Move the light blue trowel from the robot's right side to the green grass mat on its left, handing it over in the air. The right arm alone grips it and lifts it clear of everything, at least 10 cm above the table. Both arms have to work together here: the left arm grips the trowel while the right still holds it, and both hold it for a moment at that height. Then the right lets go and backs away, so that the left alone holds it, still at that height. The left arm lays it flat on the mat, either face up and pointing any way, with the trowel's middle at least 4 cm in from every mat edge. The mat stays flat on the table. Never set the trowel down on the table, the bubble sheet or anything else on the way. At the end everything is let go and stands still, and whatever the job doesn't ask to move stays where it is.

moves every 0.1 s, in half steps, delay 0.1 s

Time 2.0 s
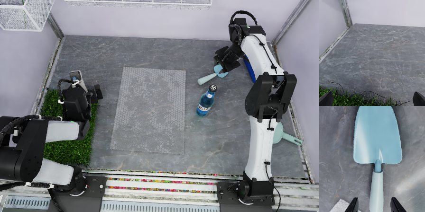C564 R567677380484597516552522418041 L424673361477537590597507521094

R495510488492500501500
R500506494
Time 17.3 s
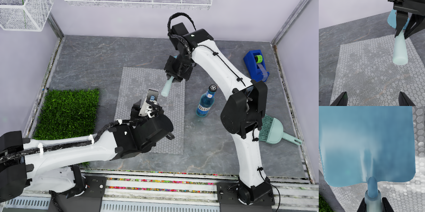C564 R512663356471595508591530472020 L495658328506549587596520482060

R432460445507470512490 L517486485506502524500
R460486473505480508490 L500490500505498518500
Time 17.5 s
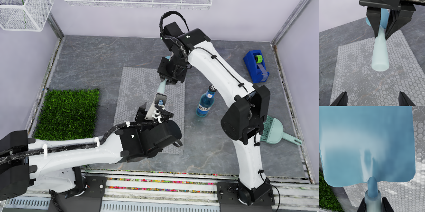C564 R506657350467594507592533480020 L498657325506549587595525479060

R479500489502488506490 L492490505503496512500
R490504501502494504490 L492486505503496508500
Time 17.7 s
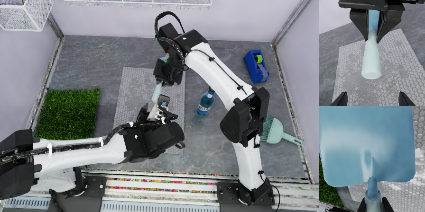C564 R503656347466594506592535484020 L499657324505549587594529479060

R494504500502494504490 L494484504504496504500
R494504500 L494486504504496504500
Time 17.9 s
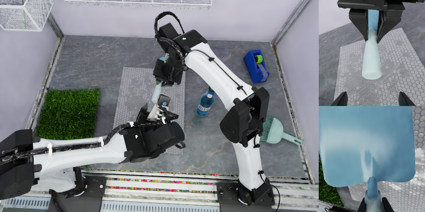C564 R503656347466594506592535485020 L499657324504549587593529479060

R496504500 L494488504504496504500
R494502502 L496490502
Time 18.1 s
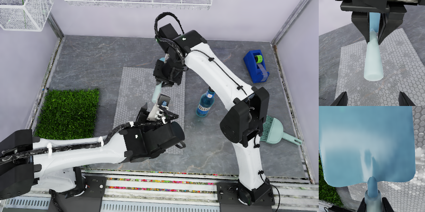C564 R503656347465594505593535486020 L498657324503548587593530480060

R494498504 L496492502
R496498504
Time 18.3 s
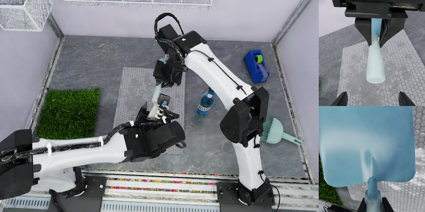C564 R503656347465594505593535487020 L498656325502547588593531481060

R498498502
hold
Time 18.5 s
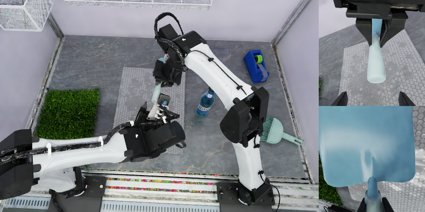C564 R502656347464593506592536487020 L498656325502547588593532481060

hold
hold
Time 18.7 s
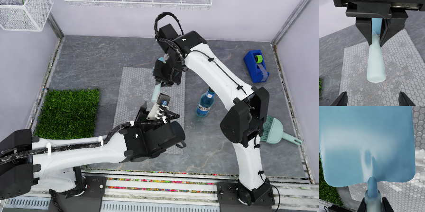C564 R502656347464593506592537487020 L498656325501547588593532482060

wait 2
L503510518
L507520536500498502500
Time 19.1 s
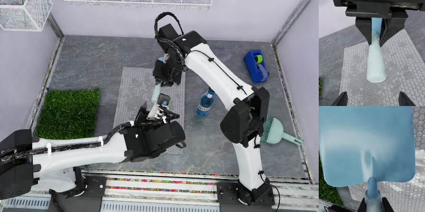C564 R502656347464593506592537488020 L498656325502547588593532481060

L510532553
L508540564500498502500
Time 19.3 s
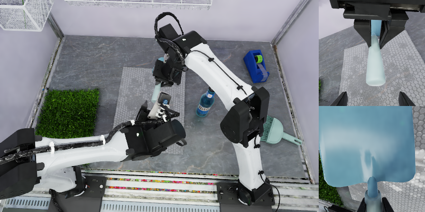C564 R502656347464593506592537487020 L498657327500547589593533483060

L512532555
L513526545
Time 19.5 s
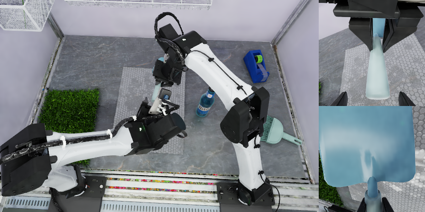C564 R502656347464593506592537487020 L498660333497546589593535485060

L512520529498506496500
L509518519498506496500
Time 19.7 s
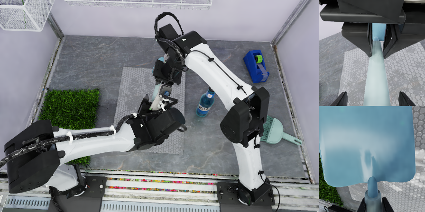C564 R502656347464593506592537487020 L498661336497546589593535486060

L507516510496506498460
L506516504496506498460
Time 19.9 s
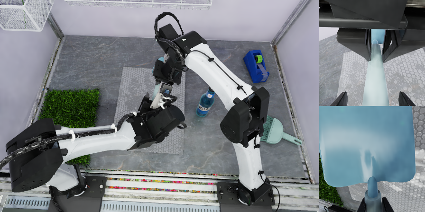C564 R502656347464593506592537487020 L499661338497546589593534485051

L502516502496504498460
L500516502496504500473
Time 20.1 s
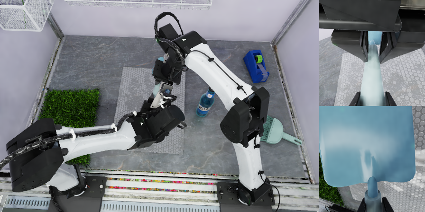C564 R502656347463593506592537488020 L499661338498546589593534484028

L500514502496504500473
L500516502496504500473
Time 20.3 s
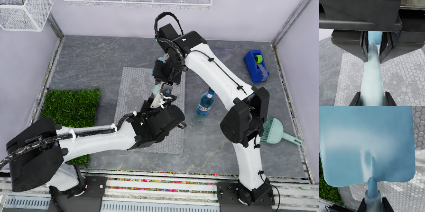C564 R502656347463593506592537487020 L499661338498546589593534484028

L500514500
L500514500
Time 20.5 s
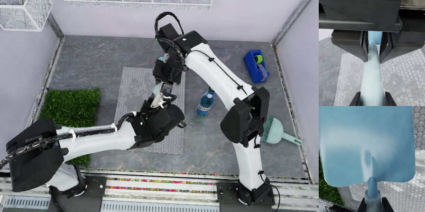C564 R502656348463593506592537487020 L500661338499546589593533484028

L498514498
L498512498
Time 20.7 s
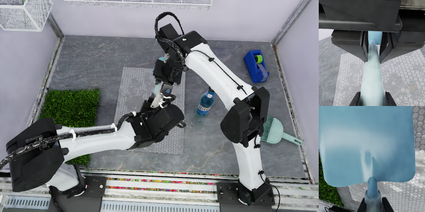C564 R502656348464593507592537487020 L500661338500546589593533483028

L498512498
L496510498
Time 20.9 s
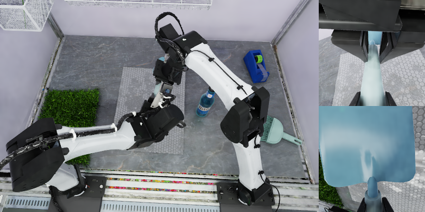C564 R502656348464593507592536486020 L500662338500546589593533483028

L496510498
L496510498
L494508498
L494508498
L494508498
L494508498
L496508498
L496508498
L496508498
L496508498
L496506498
L496506498
L496506498
L496506498
L496506498
L496506498
L496506498
L496506498
L496506498
L496506498
R498498500500500500532 L496506498
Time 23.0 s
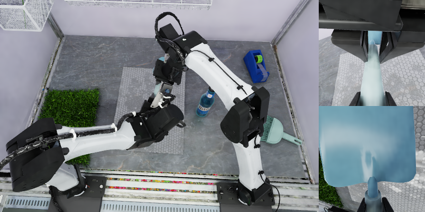C564 R502656348464593507592536487020 L500662338500546589593532483028

R498498500500500500532 L496506498
R500498500500502500524 L498502500
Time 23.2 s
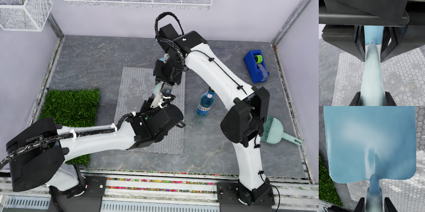C564 R502656347464593506592537488038 L498665338499549587592536481028

R502502506502506498500 L521462507511498487490
R505506508502508496500 L531440512516498477490
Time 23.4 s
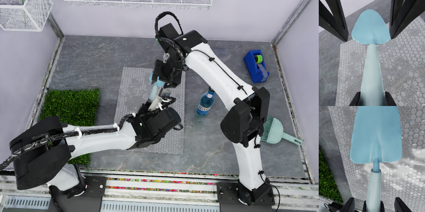C564 R502656347462593505592538489050 L495671336495553584589541479028

R505504508502508496500 L529440512516498477490
R513488507502508496500 L523446512517498479490
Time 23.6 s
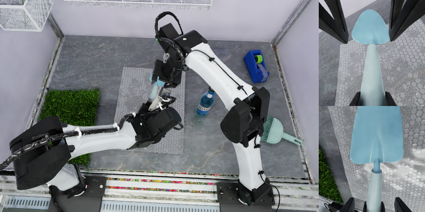C564 R502656347462593505592538489050 L496670337496553585589540479028

R521470507500506496500 L515456507513498485490
R533440512 L508470503509498491490
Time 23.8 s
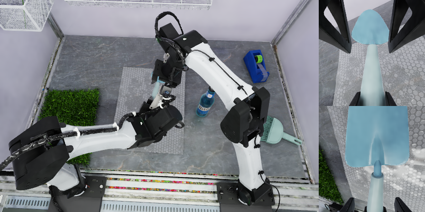C564 R502655347463593505592538489050 L498666338498550587591536481028

R547424515 L504484502506498496490
R571444515498510496500 L502496500
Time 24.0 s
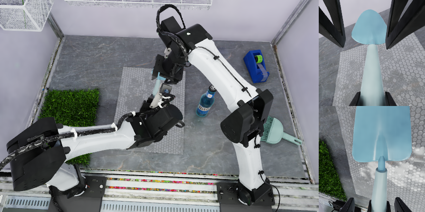C564 R503645347460591509591540490050 L499663338499547588593534483028

R589482512489514491500
R591524508485516489500 L484504499498496500490
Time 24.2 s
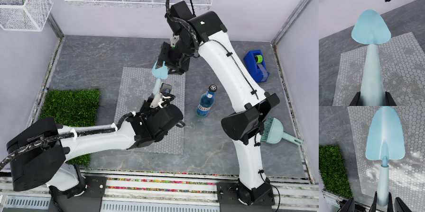C564 R508637350459590514590543488050 L499663339499546589593533483028

R581520508491514493500 L468502498498490498490
R559516508498508496500 L434502499500476496490
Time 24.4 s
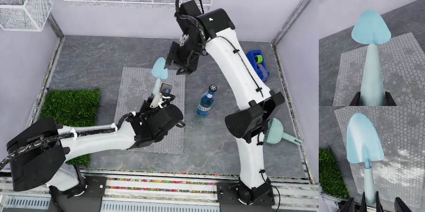C564 R515639350463592511590539481050 L499662339499546589593532484028

R539502513 L402506497502466494490
R519500515 L364524500501452492490
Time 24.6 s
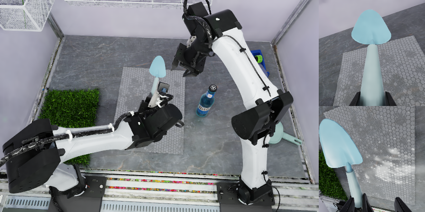C564 R520640350464593511590538477050 L496660339497545589595529489028

R509506511 L336540502501442490490
R505508508 L326552502501436486490
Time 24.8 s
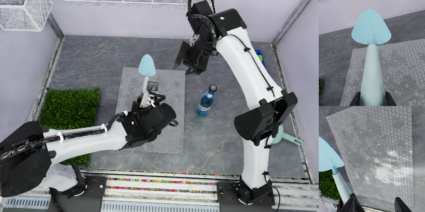C564 R521639351463592513590539478050 L487660339489544589597524500028

R504510506 L327560496499434484490
R504510506 L331564488499434482490
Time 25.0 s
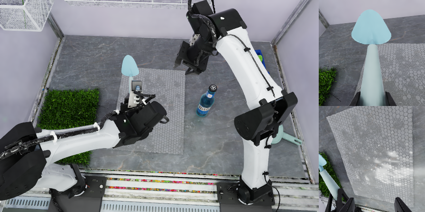C564 R521639351463592513590539478050 L474662341476544587597519517028

R504510504 L334566480497434480490
R502508504 L335570465497434482490
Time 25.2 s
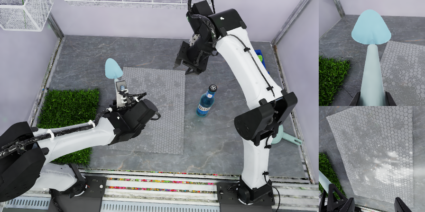C564 R521639351463592513590539479050 L461666342465545582593513533028

R502504502 L338570455495434482490
L343576441493434486490
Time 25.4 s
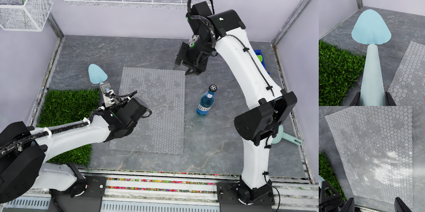C564 R521640351464592512590538479050 L449669341454547575587506549028

L349578428493434486490
L370582425491440491490
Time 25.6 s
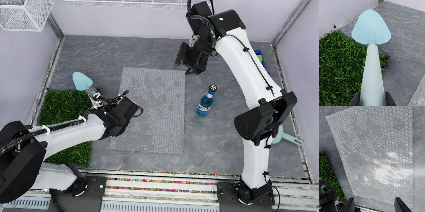C564 R521640351463592513590538479050 L437673339444549567577501564028

L390584423489448493490
L419582431488462497490
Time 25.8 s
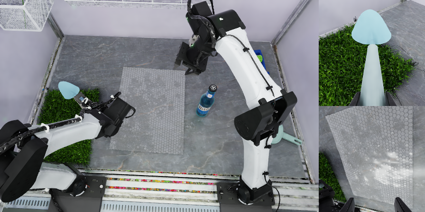C564 R521640351464592513590538479050 L427678335436551558566497575028

L438580438486472499490
L458568449486482501490
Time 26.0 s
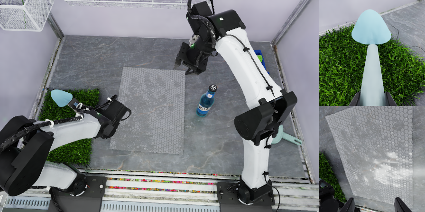C564 R521640352464592513590538479050 L421682332432552552558495581028

L469558460486488501490
L476546466486494501490
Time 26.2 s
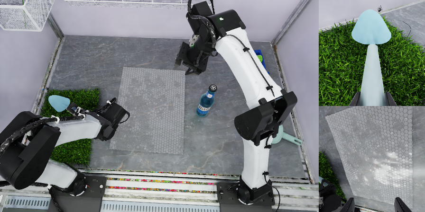C564 R522640352464592513590538479050 L419686330430552549555495584028

L478540467486496503490
L480532469484496503490
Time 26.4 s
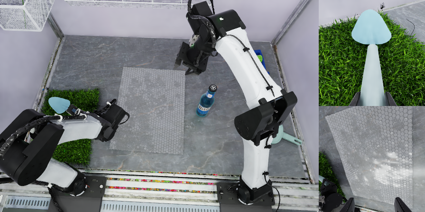C564 R522640352464592513590538479050 L419688329430552549554493584028

L482528469482496505490
L482526469482498505490
